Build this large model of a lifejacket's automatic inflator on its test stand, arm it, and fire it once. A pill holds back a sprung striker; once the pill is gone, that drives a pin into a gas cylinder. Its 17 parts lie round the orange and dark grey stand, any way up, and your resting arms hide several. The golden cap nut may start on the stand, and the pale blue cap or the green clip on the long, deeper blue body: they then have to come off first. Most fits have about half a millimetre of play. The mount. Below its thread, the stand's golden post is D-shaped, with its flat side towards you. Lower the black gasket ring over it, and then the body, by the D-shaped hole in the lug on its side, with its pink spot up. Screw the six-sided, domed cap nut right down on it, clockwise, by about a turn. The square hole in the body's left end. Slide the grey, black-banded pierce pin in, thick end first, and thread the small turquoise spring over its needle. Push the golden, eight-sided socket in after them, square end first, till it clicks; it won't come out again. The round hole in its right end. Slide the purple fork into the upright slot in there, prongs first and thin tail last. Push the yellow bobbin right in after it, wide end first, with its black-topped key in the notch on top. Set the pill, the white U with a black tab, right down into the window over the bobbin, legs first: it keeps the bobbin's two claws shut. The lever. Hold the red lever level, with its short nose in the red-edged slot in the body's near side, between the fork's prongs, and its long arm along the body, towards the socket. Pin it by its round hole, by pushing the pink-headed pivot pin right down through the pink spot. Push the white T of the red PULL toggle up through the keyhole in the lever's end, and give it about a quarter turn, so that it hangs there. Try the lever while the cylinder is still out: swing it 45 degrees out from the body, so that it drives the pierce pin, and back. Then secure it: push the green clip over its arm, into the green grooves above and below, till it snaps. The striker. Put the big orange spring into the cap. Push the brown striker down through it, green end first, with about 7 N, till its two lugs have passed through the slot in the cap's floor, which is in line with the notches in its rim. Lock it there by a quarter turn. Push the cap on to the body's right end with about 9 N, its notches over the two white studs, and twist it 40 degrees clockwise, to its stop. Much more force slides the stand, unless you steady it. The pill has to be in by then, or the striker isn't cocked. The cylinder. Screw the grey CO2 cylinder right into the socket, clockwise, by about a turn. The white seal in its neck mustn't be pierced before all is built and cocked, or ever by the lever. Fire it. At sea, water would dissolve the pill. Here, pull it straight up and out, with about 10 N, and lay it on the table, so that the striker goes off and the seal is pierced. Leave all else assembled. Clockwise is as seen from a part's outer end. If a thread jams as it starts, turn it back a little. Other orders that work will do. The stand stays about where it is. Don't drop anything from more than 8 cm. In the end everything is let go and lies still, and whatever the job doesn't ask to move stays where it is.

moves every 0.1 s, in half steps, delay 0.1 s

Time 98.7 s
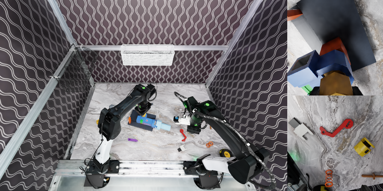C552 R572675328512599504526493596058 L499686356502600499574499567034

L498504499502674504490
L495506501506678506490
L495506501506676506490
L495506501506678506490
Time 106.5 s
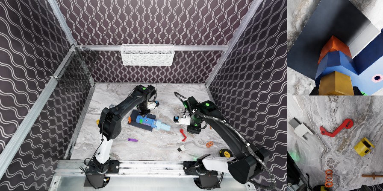C552 R572675328512599504526493596058 L497689357498600499535500406034

hold
hold
L503500499500498500521
L502500501500498500521
L496470500503496499519
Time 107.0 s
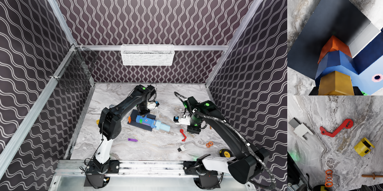C552 R572675328512599504526493596058 L497688357496600500535501406053

L495450497
L474446496505484491500
L456452495510472487500
R473504507 L436466490514464485500
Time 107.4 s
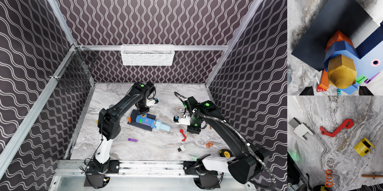C552 R572675328512599504526493596058 L494681358497600502540504408053

R444510513502502501500 L436468495517462482500
R446508513 L466480503517474482500
R436504523505508503500 L478486510517476482500
R428502527509512505500 L479494513517476482500
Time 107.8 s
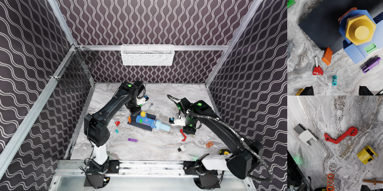C552 R566678328514599501524496597058 L481675355499600508558507419053

R424502530509510505500 L473496510516476484500
R417508528509510505500 L466486510518474481500
R416506529508512507500 L467480513521474480500
R418504529508510507500 L472484512520476482500
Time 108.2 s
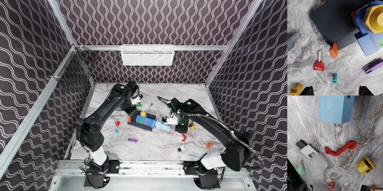C552 R555680331515599501525495597058 L474673354501599513568509427053

R418504529508510507500 L474486513520478482500
R426504524506510506500 L479490513517480482500
R430504521506510506500 L480490514516482484500
R439502520505510508500 L486492515515484486500
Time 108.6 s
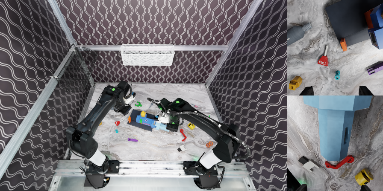C552 R543682334515599503527494596058 L465670354503598521579511439053

R459500515503508506500 L499496513513492487500
R464498514503506506500 L499498513513492487500
R466498510503504506500 L496498514513492487500
R463498508503504506500 L496496514513492487500
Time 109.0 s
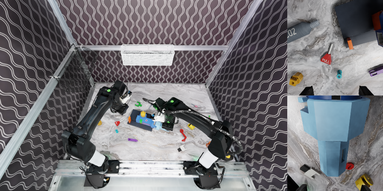C552 R539682336514599503529493595058 L462669354503597524582511444053

R465498508501504505500 L499494513513494487500
R467498509501504505500 L502496513513494487500
R467498509501504505500 L502498513512494488500
R468498507 L501498514512494488500
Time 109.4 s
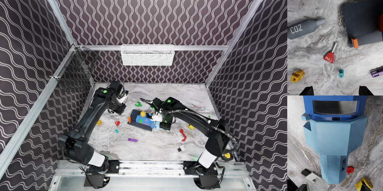C552 R535683337514599503530493595058 L458668354503596527586511450053

R472498504 L505498515512498488500
R479498504 L510500515512500488500
R485496503 L515502514509502489500
R486496504 L519502516509504489500
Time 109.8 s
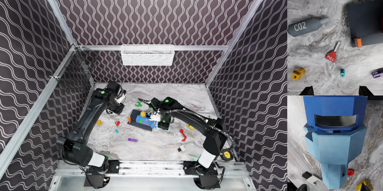C552 R533683337514599503531493595059 L457667353503596529588511453053

R486496504 L518504517508504491500
R486496504 L518504517508504491500
R487498502 L514502515508504491500
R491498499 L512498512507504492500
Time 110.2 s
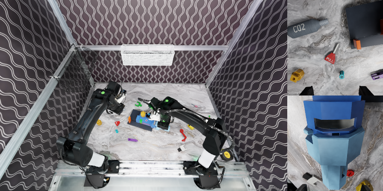C552 R532683337513599503531493595059 L458668354506595530588510453053

R496500500 L508496510506502497500
L506496506
hold
hold
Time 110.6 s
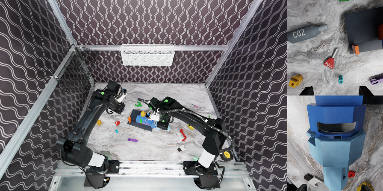C552 R532683337512599503531493595059 L459667356508594533588509453053

hold
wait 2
R502518504
R506532506501500498500
R509542508
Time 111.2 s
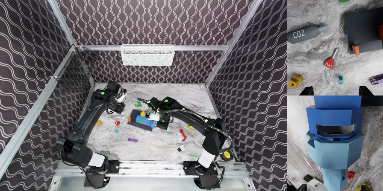C552 R531684338511599504532492595059 L459667356508594533588509453053

R513544505
R510536506
R510532506
R511530504
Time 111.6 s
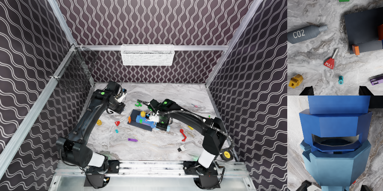C552 R531688338511599504532492595059 L459667356508594533588509453053

R514530504
R515530502
R515530502
R515528502499498495500
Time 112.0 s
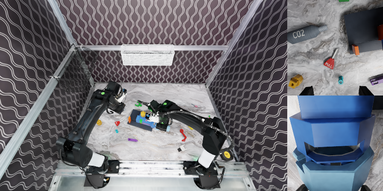C552 R531691338511599505532492594059 L459667356508594533588509453053

R513522501499498495500
R513518501499498495500
R514514499499498495500
R515514497499498495500
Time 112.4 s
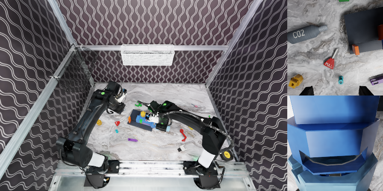C552 R531692339510599505532492594059 L459667356508594532588509453053

R517514498499498495500
R517514498499498495500
R514508499
R509502501
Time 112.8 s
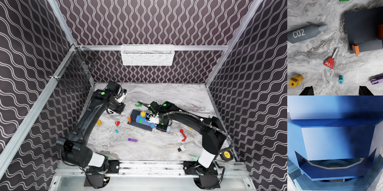C552 R532694338512599504532493595059 L459667356507594532588509453053

R504500500
hold
hold
hold
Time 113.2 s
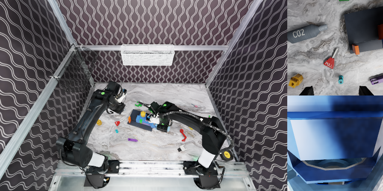C552 R533695338513599504531492595059 L459667356507594532588509453053

hold
R500496500500500500460
R500496500500500500460
R500496500500500500460
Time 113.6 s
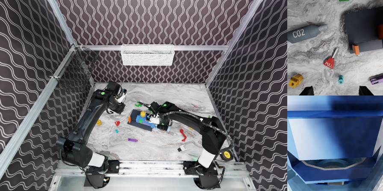C552 R533694338513599504531492595038 L459667356507594532588509453053

R500496500500500500462
R500496500500500500462
R500498500500500500462
hold
hold
hold
hold
hold
hold
R499498502
R499498502
R499498502
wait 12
R497498501511500497490
R498500499523500493490
R500500500532500489490
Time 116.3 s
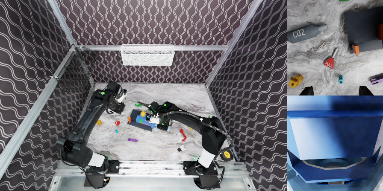C552 R533694338514599505530491595038 L459667356507594532588509453053

R503500502542502488490
R503500502542502488490
R502500504544502489490
R502500504542502488490
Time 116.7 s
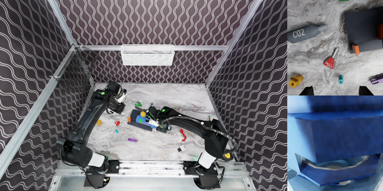C552 R533694338520595524530471591038 L459667356507594532588509453053

R502500504544502489490
R502500504545502487490
R503500502545502487490
R502500504545500487490
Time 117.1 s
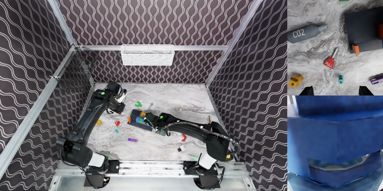C552 R533694338525588539527455585038 L459667356507594532588509453053

R503500502544502489490
R503500502543502490490
R502500501545504491490
R502502501534504494490
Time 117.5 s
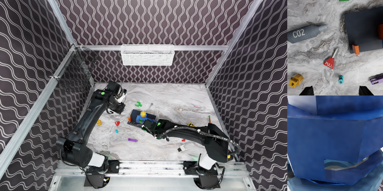C552 R533693338531576557522436574038 L459667356507594532588509453053

R502502501525502496490
R500502500517502498490
R500502500515502497490
R500502500513502498490
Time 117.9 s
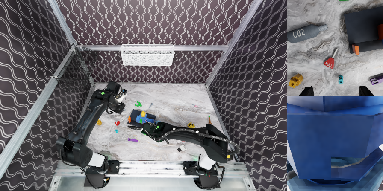C552 R533693338532573560522432570038 L459667356507594532588509453053

R500502500513500498490
R501500503511500497490
R506500501507500500490
R512502500
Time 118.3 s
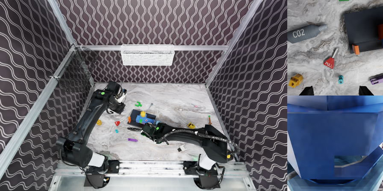C552 R533693337533570564522429567038 L459667356507594532588509453053

R517502498
R523502497
R528500496498502496490
R531500495497502494490
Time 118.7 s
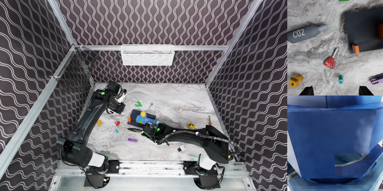C552 R533694337530569565524428565038 L459667356507594532588509453053

R535498492497502494490
R540498491497502494490
R542498492496502491490
R546496490495502488490
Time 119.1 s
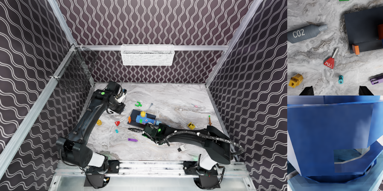C552 R533694337528570566526428564038 L459667356507594532588509453053

R552496486495500485490
R555496486495500485490
R500500500500500500490
R500500500500500500490
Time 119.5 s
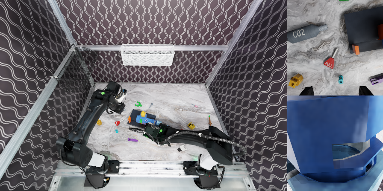C552 R533695337526570567528429564038 L459667356507594532588509453053

hold
R505500499
R505498499500500493490
R504496498500500488490
R504494498502500485490
R504494500502500480490
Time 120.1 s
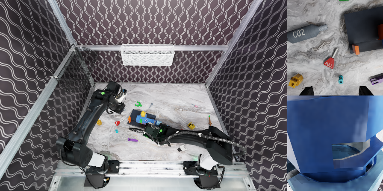C552 R533694337528570566528428564038 L459667356507594532588509453053

R504494500503500479490
R500500500500500500490
R500500500500500500490
hold
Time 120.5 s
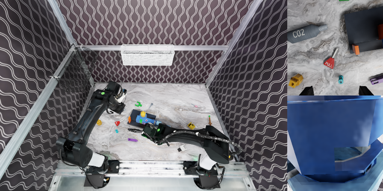C552 R533694337531569565525428564038 L459667356507594532588509453053

hold
R505500499
R511500497503500499490
R514500496
R519500495503500495490
R525500494502498492490
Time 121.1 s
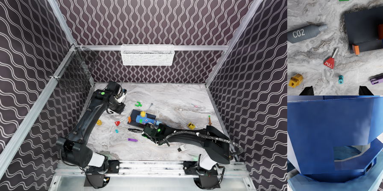C552 R533694337530569566527428564038 L459667356507594532588509453053

R527498493503498490490
R532498493503498488490
R537496492504498486490
R538496490503498483490
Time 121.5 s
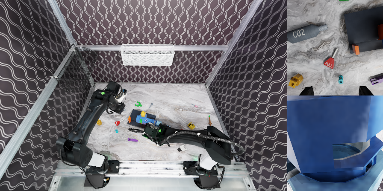C552 R533695337528569566529428563038 L459667356507594532588509453053

R500500500500500500490
R500500500500500500490
hold
R504500498
R504498500496500495490
R508498502492500490490
R505496503488498488490
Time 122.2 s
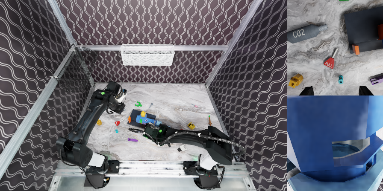C552 R533695337527569567529428563038 L459667356507594532588509453053

R504494505485498486490
R500500500500500500490
R500500500500500500490
hold
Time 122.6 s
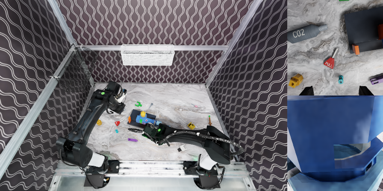C552 R533694337530569566526428564038 L459667356507594532588509453053

hold
R509502501497500501490
R514502499496500500490
R517500498494500499490
R521500496492500498490
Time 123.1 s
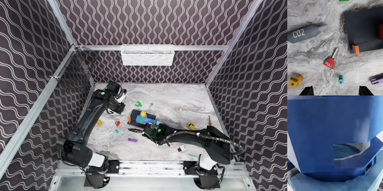C552 R533694337529569566527428564038 L459667356507594532588509453053

R525500494489498496490
R527500493489498496490
R530500492487500495490
R530500492486500496490
